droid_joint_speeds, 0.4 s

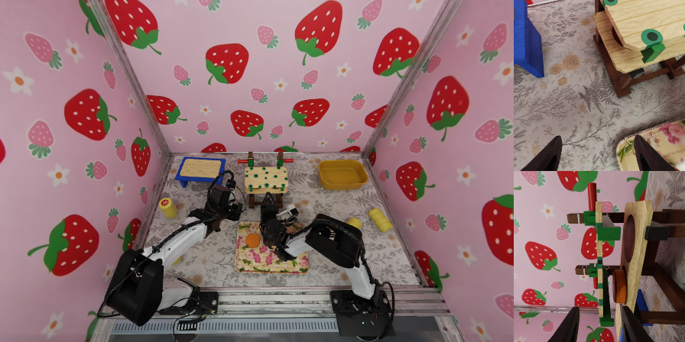R joints 60 122 51 75 58 88, 356 15 150, 100 1 4, 4 2 -100, 42. L joints -24 76 44 -15 -4 -4, 335 166 129, 66 -22 -72, -32 -95 -1, 71. Camera -116 63 893, 64 0 -77, -1 -100 0

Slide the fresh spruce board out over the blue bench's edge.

[-0.03, 0.01, 0.04, -0.03, -0.03, 0.00, 0.56, 0.18, 0.33, 0.47, -0.18, 0.07, 0.08, 0.26]
